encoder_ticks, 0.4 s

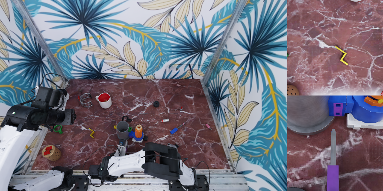R joints 87 119 79 -58 43 102, 133 32 51, 66 -15 -74, -21 -98 1, 10. L joints -13 62 82 -79 -7 -12, 232 271 289, 49 0 -87, 1 -100 0, 52. Camera -109 -65 883, 62 -1 -78, 0 -100 1
3035,3405,2943,1383,2533,3210,10,1902,2758,2976,1144,1971,1911,52

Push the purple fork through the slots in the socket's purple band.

3015,3415,2887,1466,2567,3191,0,1902,2758,2976,1144,1971,1911,52
